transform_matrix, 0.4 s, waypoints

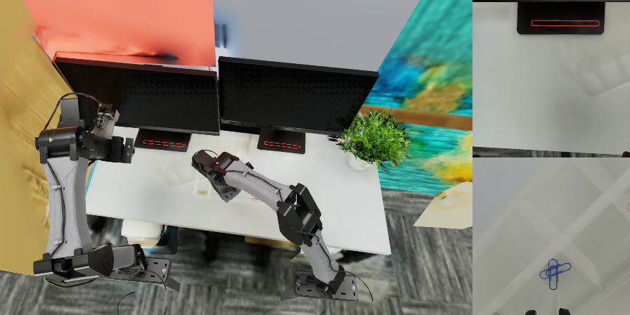R 278 41 71, 20 -8 -98, -73 -68 -10, 16. L 274 359 305, 48 2 -88, 0 -100 -2, 91. Camera -107 -3 966, 51 2 -86, 8 -100 2
right matrix: 0.654 -0.729 0.201 0.278 -0.732 -0.677 -0.076 0.041 0.191 -0.097 -0.977 0.071; gripper: 0.016
left matrix: 0.876 0.002 0.483 0.274 -0.009 -1.000 0.019 0.359 0.483 -0.021 -0.876 0.305; gripper: 0.091

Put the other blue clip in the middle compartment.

right matrix: 0.681 -0.690 0.245 0.276 -0.698 -0.712 -0.067 0.038 0.221 -0.126 -0.967 0.116; gripper: 0.018
left matrix: 0.876 0.001 0.483 0.274 -0.008 -1.000 0.017 0.359 0.483 -0.019 -0.875 0.305; gripper: 0.092
